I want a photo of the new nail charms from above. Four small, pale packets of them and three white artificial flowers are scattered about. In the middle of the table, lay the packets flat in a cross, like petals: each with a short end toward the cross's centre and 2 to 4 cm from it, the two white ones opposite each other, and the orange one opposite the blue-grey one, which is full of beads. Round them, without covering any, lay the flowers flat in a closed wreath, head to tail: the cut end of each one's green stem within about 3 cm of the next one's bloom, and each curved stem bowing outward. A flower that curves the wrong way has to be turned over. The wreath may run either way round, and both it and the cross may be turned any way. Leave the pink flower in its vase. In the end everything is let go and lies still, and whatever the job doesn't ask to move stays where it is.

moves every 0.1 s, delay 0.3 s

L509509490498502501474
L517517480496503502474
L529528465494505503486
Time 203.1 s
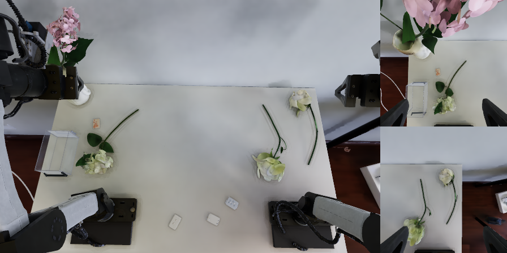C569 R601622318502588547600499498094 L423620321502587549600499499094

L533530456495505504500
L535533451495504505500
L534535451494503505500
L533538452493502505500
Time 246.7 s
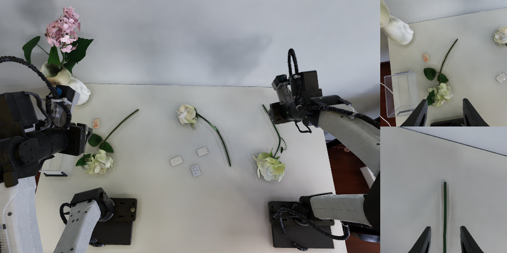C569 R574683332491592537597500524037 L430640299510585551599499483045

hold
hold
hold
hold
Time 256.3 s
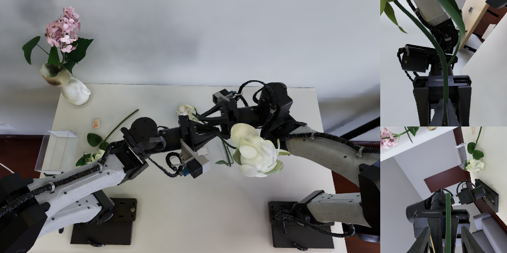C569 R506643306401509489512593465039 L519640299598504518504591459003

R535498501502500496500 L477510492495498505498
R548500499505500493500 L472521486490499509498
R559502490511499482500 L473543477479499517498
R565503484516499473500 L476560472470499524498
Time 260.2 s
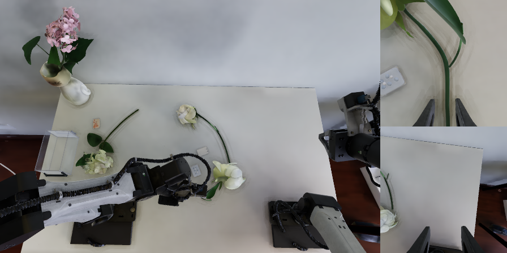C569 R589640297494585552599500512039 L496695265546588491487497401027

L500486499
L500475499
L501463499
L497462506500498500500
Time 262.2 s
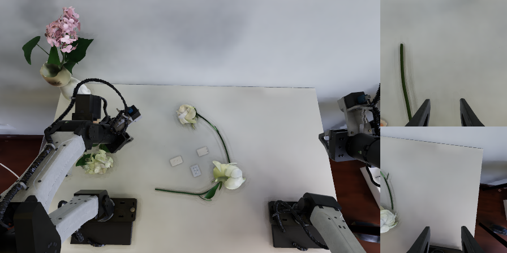C569 R589640297494585552599500512039 L445685314535589530568498427038

L497508531508491493500
L501502521507494494500
L502500512504496495500
L503497507502498496500
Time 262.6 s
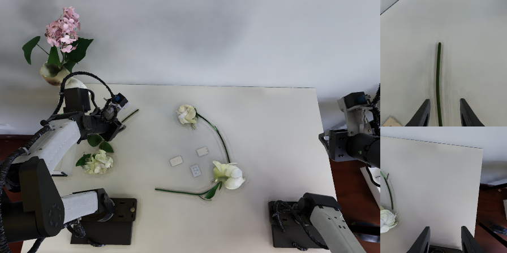C569 R589640297494585552599500512039 L439690325534586539576499435038

L503496504501498496500
L503497502500499496500
L503497501500499496500
L503498501500499496500
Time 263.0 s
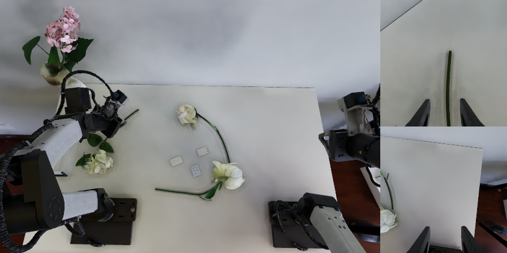C569 R589640297494585552599500512039 L439691327533584543578501437038

L502498501
hold
hold
hold
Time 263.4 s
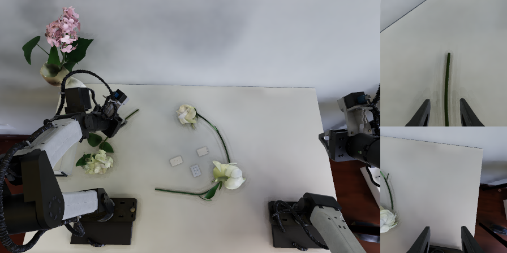C569 R589640297494585552599500512039 L440690328536583543578498438038

hold
hold
L499505500
L500510500
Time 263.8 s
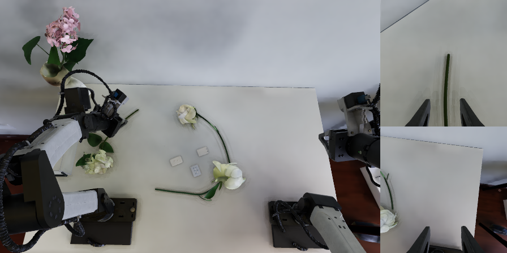C569 R589640297494585552599500512039 L440690328537583543578497438038

L500514500
L500516498
L500514499
L500510500
L500507500
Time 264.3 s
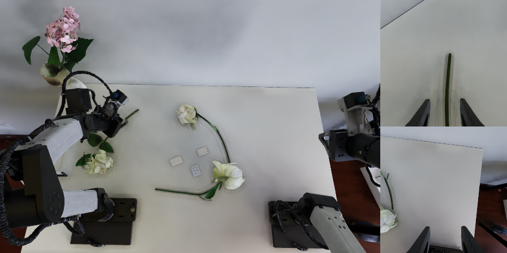C569 R589640297494585552599500512039 L440694328537583542579497438038

L500505499
L500504498
L500503497
L500503497499501501462
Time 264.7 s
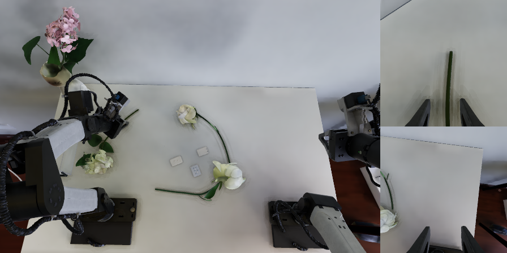C569 R589640297494585552599500512039 L439696328536582543579498438038

L500503496499501501462
L500503497499501501483
L500503497
L500502498
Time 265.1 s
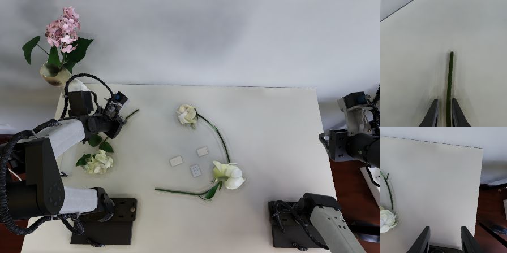C569 R589640297494585552599500512039 L439696329536582544578498438004

L500502498
L500501498
L500502498
L500502498
L500502498
L500501498
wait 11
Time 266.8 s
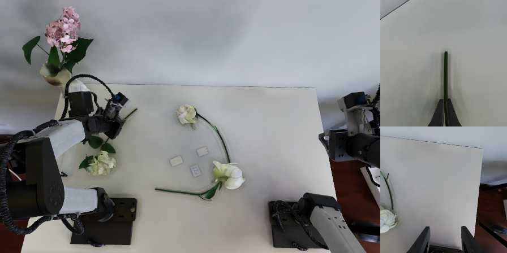C569 R589640297494585552599500512039 L439696328536582543578499438004

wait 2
L504494502501499502497
L509486505502498504497
L524479512505496510497
L538473520508494514497
L550469521508492512497
L553466522508489509497
L546465513505488499497
L541468500502490490497
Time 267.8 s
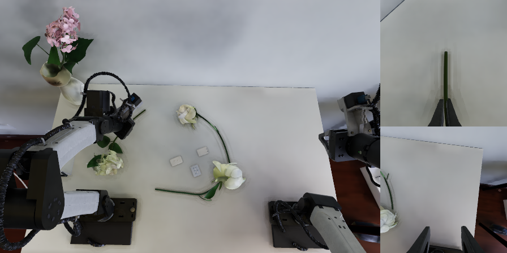C569 R589640297494585552599500512039 L452694327526587541574509433004

L528481487499491485497
L523487481500493484497
L523498481501495486497
L526504485502497487497
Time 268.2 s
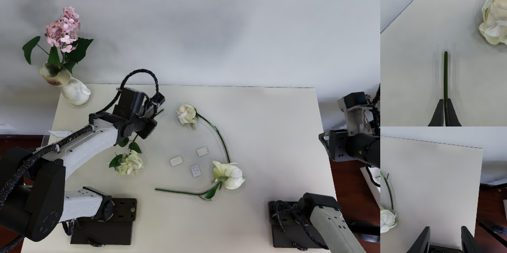C569 R589640297494585552599500512039 L466689325525588541576509436004

L531502496506498488497
L533498505508498488497
L531498505507498490497
L526498506505498491497
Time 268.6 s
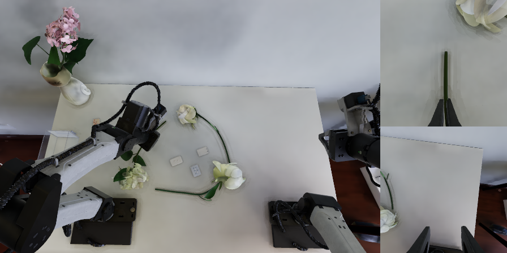C569 R589640297494585552599500512039 L469694315527588538578503438004

L519496507504498493497
L514495507504498493497
L511495507503498494497
L510495507503498494497
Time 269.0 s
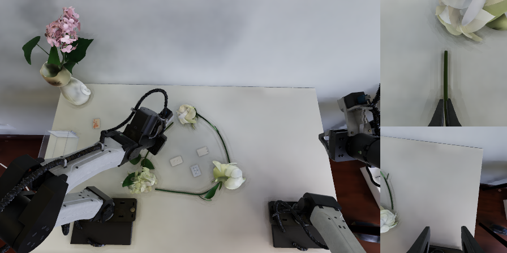C569 R589640297494585552599500512039 L475696314530586541578502438004

L510494507503499495497
L510494507503499495497
L509494507503499495497
L507494507503499496497
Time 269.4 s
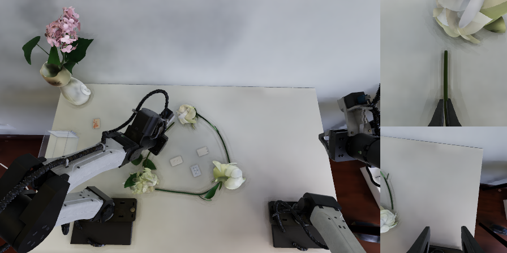C569 R589640297494585552599500512039 L475696314531586541579501439004

L505494506502500497497
L504495504
L503496503
L503496502
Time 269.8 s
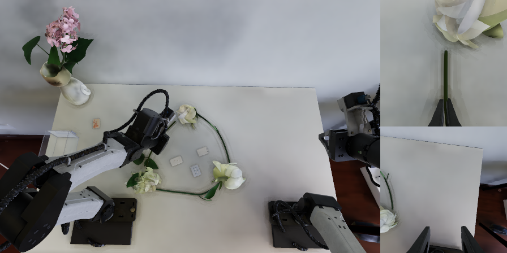C569 R589640297494585552599500512039 L477695315533584543580500440004

L503497502
L502497502
L502497503
L502497503
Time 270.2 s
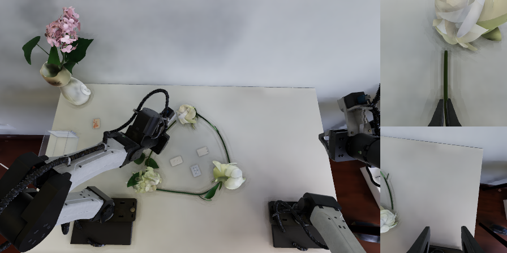C569 R589640297494585552599500512039 L477695315533584543580500439004

L502497502
L502497502
L501498502
hold
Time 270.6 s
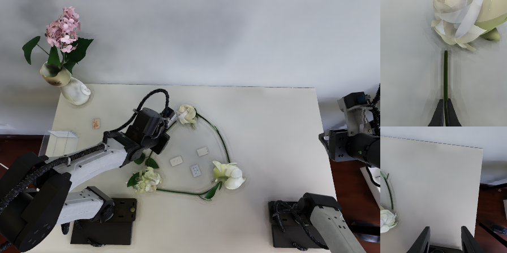C569 R589640297494585552599500512039 L477695315534584543579499439004

hold
hold
hold
L499503499
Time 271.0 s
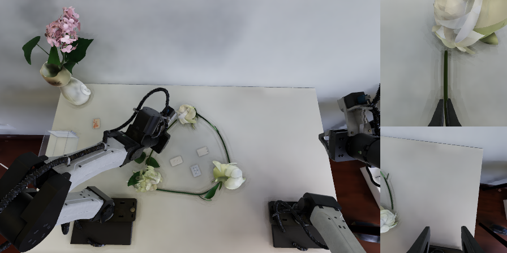C569 R589640297494585552599500512039 L478694316534583543579499439004

L499505499
L499505499500500500524
L500504499500500500524
L499503499500500500518
L499503498
L498503498
L499503498
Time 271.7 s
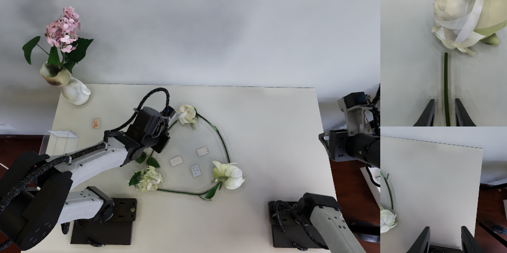C569 R589640297494585552599500512039 L478695316534583544579499439027

L498496498
L498490498
L498478498
L499466498
L494460498500497501500
L486465494498493502500
L465477491495484504500
L447486492492476505500
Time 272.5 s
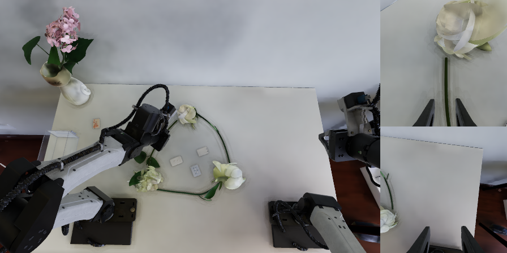C569 R589640297494585552599500512039 L479686318536581546579499439027

L426497499493468506500
L415506503495464506500
L410514504497463505527
L409522501498463505527
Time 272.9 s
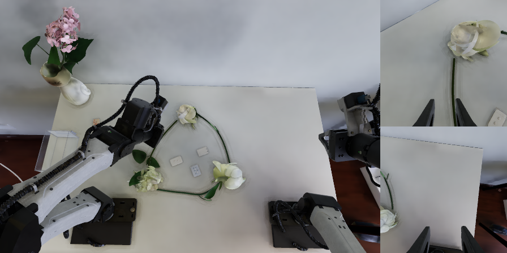C569 R589640297494585552599500512039 L469679318529582549588497453027

L411523501500464503514
L415517507505465502500
L423514511509469502500
L431515513510473502500
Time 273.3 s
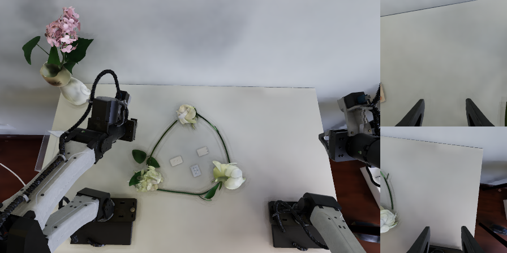C569 R589640297494585552599500512039 L441685320506585553600499491053

L451515512509481502500
L466513512508487502500
L483505510507493502500
L489501507505496502500
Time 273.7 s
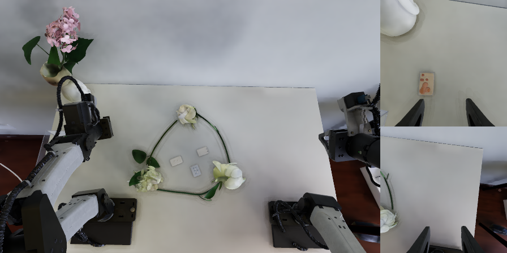C569 R589640297494585552599500512039 L419691323488582556597499522053

L493498503504497502500
L494500499502497501500
L495502496500497501500
L495503495499497501500
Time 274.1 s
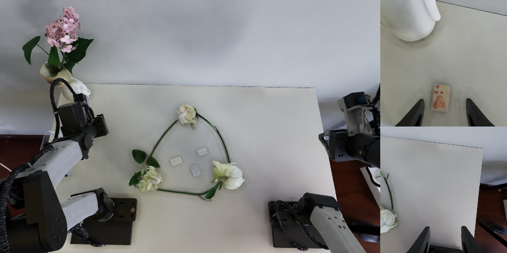C569 R589640297494585552599500512039 L416692326486578560597498525053

L496503495
L497502497
L497501498
L498500499
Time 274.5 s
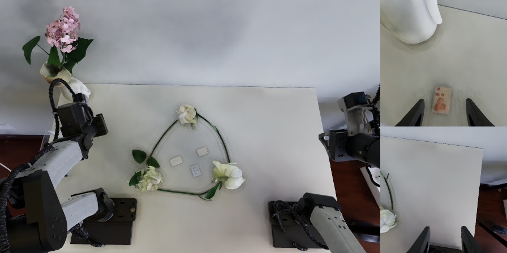C569 R589640297494585552599500512039 L415692326485578561597498526053

hold
hold
hold
hold
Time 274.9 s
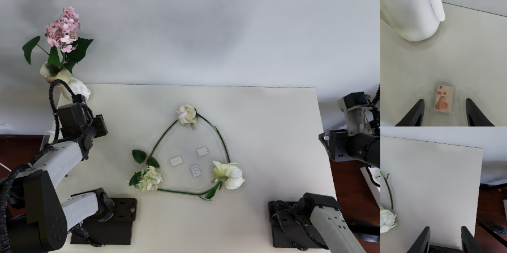C569 R589640297494585552599500512039 L415693325484578560596499527053

hold
L500503499
L500507497501499500500
L500509497
L499509497
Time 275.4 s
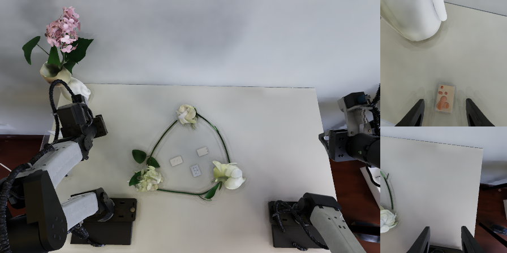C569 R589640297494585552599500512039 L415693325483578560596499528053

L499506501
L499505502
L499505502
L499505501
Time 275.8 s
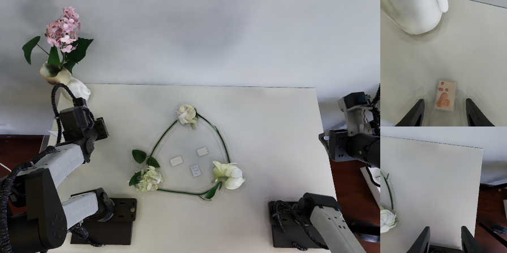C569 R589640297494585552599500512039 L415695324483578560596499528053

L499504500
L499502501
L499502500
L500503500
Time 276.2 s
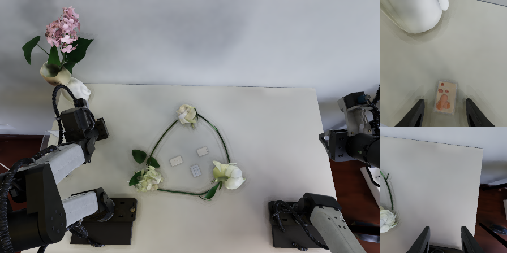C569 R589640297494585552599500512039 L415696324483578561596499528053

L500503499
L500502499
L500502499
L500502499
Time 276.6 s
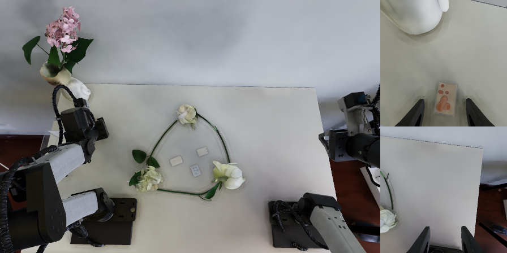C569 R589640297494585552599500512039 L414696324483577561596499528053

L500502498
L501502498
L501502498
L501502498
